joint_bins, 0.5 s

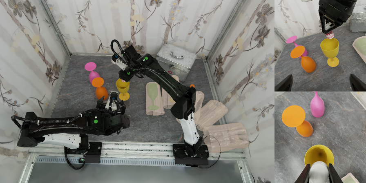R joints 46 122 130 -62 -6 -8, 355 94 244, 31 49 -81, 84 -54 -1, 30. L joints -81 60 49 -51 -67 -47, 189 133 248, 94 -2 -34, -10 -97 -22, 94. Camera -190 9 951, 53 0 -85, 2 -100 1

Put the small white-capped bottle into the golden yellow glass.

129 129 129 127 129 129 45 128 128 128 128 128 128 254
